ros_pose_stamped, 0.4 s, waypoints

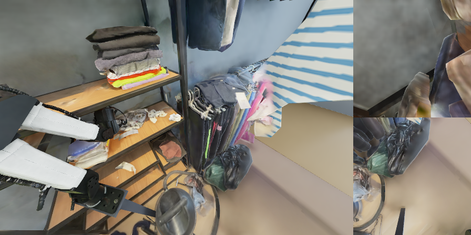R 271 -445 599, 47 0 -88, 1 -100 1, 94. L 278 594 411, 27 94 -21, -53 -3 -85, 20. Camera -4 25 768, 71 23 -67, 21 -97 -11
right_pose: {position: {x: 0.2715, y: -0.4447, z: 0.5987}, orientation: {x: 0.970, y: 0.003, z: 0.245, w: 0.002}}
right_gripper: {position: 0.0939}
left_pose: {position: {x: 0.2778, y: 0.5944, z: 0.4107}, orientation: {x: -0.715, y: 0.303, z: 0.077, w: 0.625}}
left_gripper: {position: 0.0202}

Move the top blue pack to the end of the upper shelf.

right_pose: {position: {x: 0.2715, y: -0.4447, z: 0.5989}, orientation: {x: 0.970, y: 0.003, z: 0.245, w: 0.002}}
right_gripper: {position: 0.0940}
left_pose: {position: {x: 0.2994, y: 0.5716, z: 0.4425}, orientation: {x: -0.680, y: 0.239, z: -0.114, w: 0.684}}
left_gripper: {position: 0.0137}
